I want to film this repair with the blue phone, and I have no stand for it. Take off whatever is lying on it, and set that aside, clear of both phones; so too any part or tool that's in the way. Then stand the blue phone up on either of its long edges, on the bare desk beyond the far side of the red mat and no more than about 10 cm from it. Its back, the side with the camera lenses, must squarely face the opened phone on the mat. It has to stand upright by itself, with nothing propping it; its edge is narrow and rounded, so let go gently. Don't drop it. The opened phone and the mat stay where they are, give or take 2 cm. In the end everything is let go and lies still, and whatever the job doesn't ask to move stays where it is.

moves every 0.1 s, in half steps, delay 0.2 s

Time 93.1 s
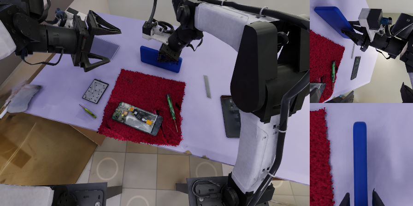C565 R507627354457589517534499594027 L475588330580548535544413521092

hold
hold
R499502498500500500515
R499502498500500500515
R499502498498500501508
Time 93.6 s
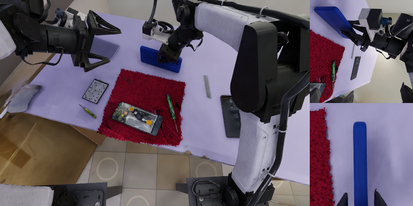C565 R507627354457589517534499594037 L475588330580548535544413521092

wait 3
R500494497
R505486497
R513468494500498500511
R520448493503500500511
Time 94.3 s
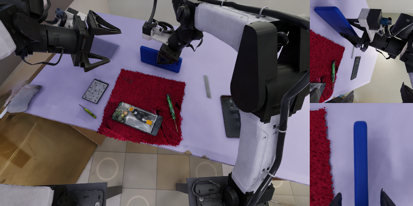C565 R507627354457589516534499594045 L475588330580548535544413521092

R530416498507500503510
R537384501512498504505
R540356508519498506500
R537344511525496507500
